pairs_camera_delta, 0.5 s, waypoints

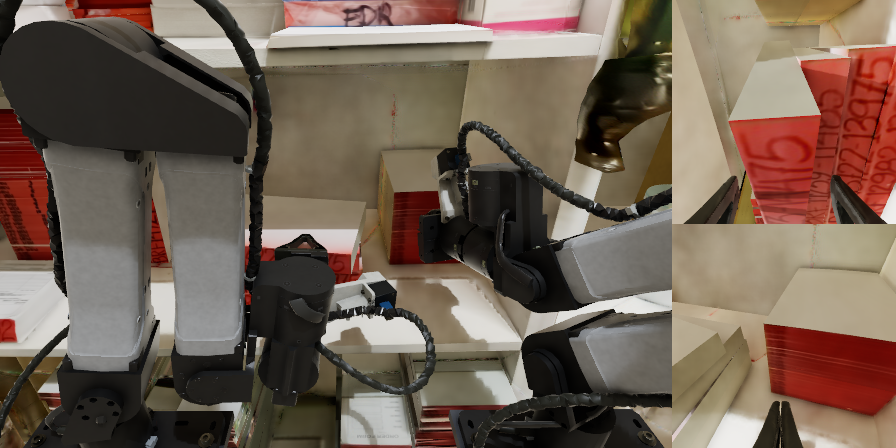R 142 -4 596, -23 -22 95, 97 -13 21, 3. L -42 52 532, 1 -46 89, -3 89 46, 66. Camera 424, -1 -87 -49

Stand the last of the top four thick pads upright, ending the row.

R: position x=+0 y=+0 z=+0 rotation rx=+0.4 ry=+0.0 rz=+0.1 grip=+1 | L: position x=+9 y=-13 z=+16 rotation rx=+0.1 ry=-0.3 rz=-1.9 grip=-42
